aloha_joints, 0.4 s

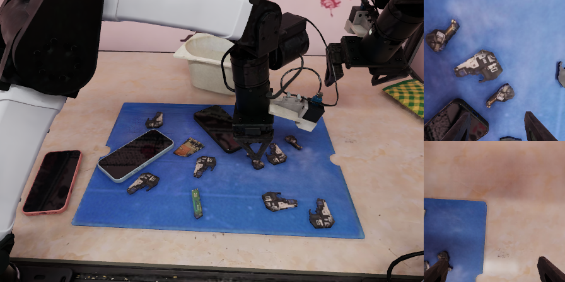R joints 6 94 73 -45 0 3, 386 -267 128, 41 4 -91, 5 -100 -2, 92. L joints -52 127 106 -61 5 44, 270 -72 56, 3 -16 -99, -99 12 -4, 54. Camera -154 -1 445, 74 3 -68, 4 -100 0
[-0.904, 2.214, 1.856, -1.064, 0.085, 0.765, 0.58, 0.099, 1.646, 1.274, -0.778, 0.005, 0.058, 0.99]

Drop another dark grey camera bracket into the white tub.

[-0.912, 2.256, 1.884, -1.106, 0.099, 0.776, 0.59, 0.098, 1.646, 1.274, -0.778, 0.007, 0.058, 1.00]
